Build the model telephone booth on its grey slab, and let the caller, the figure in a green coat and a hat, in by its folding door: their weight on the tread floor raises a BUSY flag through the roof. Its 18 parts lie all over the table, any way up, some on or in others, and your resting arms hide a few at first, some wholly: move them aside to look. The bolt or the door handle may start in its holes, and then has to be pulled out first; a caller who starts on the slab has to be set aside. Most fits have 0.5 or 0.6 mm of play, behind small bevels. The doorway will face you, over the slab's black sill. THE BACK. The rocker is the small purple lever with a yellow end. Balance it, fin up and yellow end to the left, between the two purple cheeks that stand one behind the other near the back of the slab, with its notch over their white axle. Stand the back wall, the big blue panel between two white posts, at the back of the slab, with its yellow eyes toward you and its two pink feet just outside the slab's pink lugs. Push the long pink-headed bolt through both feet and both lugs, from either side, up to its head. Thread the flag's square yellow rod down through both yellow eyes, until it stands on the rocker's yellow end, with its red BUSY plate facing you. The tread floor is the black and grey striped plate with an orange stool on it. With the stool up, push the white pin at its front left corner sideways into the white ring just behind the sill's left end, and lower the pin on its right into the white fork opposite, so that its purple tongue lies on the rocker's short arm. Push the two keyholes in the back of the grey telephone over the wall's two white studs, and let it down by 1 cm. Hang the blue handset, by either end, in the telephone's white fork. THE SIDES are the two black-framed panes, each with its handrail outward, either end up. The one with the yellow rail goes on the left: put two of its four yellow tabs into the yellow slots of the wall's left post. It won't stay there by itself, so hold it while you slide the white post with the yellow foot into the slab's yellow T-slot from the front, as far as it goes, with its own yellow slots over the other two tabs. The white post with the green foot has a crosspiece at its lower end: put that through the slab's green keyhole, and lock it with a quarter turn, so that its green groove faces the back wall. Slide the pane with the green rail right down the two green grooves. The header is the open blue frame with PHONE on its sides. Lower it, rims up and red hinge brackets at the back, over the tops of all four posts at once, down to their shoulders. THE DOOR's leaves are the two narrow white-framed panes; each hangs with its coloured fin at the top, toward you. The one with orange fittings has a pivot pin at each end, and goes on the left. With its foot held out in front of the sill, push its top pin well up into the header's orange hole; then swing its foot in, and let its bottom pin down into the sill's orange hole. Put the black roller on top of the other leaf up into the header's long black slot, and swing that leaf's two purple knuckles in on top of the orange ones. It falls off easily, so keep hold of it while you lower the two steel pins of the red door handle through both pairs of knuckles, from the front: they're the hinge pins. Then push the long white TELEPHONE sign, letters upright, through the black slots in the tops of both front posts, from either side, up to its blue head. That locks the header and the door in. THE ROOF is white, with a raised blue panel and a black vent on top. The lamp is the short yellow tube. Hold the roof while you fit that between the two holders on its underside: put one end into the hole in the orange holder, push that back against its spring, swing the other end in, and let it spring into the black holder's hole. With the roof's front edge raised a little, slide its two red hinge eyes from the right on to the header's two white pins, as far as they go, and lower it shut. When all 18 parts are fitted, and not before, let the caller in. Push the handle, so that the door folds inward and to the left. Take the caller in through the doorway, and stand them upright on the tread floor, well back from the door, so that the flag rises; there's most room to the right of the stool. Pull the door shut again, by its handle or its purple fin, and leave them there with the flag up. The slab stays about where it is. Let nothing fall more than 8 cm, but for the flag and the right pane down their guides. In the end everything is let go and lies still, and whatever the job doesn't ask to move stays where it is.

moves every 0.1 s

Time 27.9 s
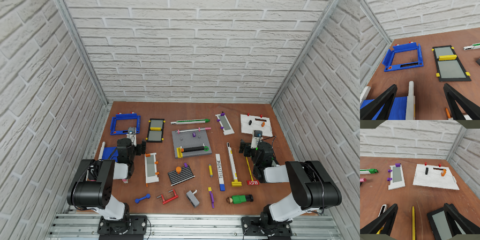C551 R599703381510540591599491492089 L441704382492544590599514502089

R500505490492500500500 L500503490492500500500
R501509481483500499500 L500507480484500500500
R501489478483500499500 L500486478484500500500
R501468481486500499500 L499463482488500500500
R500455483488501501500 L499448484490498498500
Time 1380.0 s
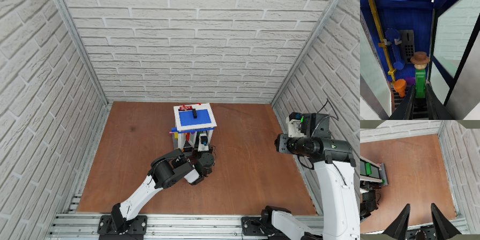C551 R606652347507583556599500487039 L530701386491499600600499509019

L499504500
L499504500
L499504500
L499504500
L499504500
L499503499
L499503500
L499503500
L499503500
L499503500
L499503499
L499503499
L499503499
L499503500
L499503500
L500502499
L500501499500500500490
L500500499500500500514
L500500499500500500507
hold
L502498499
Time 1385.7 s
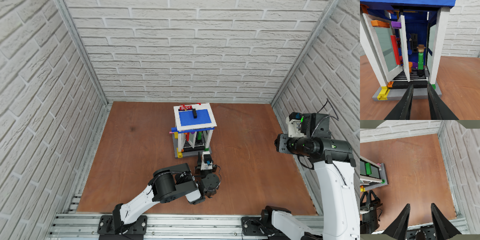C551 R606652347507583556599500487039 L532701362490500599599498510025

L500504500
L500504500
L500503500
L500502500
L500502500
L500502500
L500502500
L500502500
L500502500
L500502500
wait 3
L495495503497505503492
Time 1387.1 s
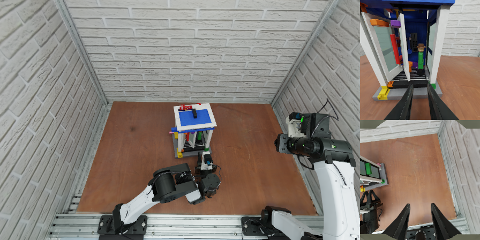C551 R606652347507583556599500487040 L532702362490500600599499510024

L489489506494509505492
L478476506492510504500
L472459508493508498500
L470459506495506494500
L472469503496504495500
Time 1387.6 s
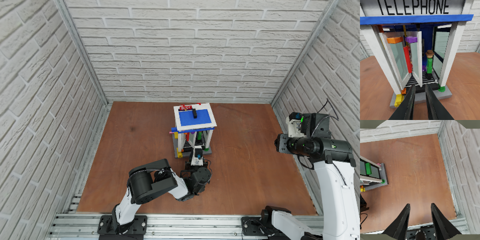C551 R606652347507583556599500487040 L522694362498508600600504502018

L480482501497504497500
L485486501498504498500
L492487509499503497500
L496487515500503497500
L499488518501502496500
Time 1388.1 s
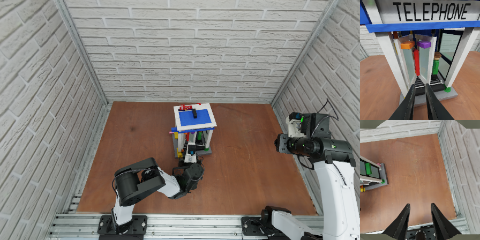C551 R606652347507583556599500487040 L515691363502512599600503498018

L501488513501502496500
L502487511502501496500
L502487511502500497500
L501487513502499497500
L500487515503498497500
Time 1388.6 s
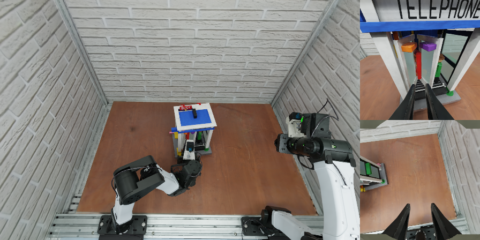C551 R606652347507583556599500487040 L514691367502512599600502498018

L500489514502498497500
L501491513502499498500
L502492510
L503493507
L503492506
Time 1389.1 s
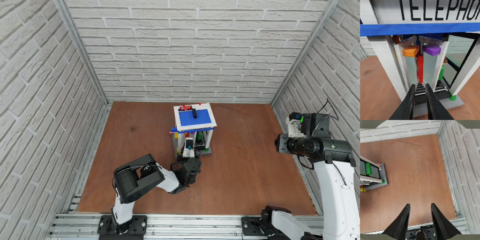C551 R606652347507583556599500487040 L513691369501512599600502499018

L503491506
L503491506
L503492505
L502495503
L501497501
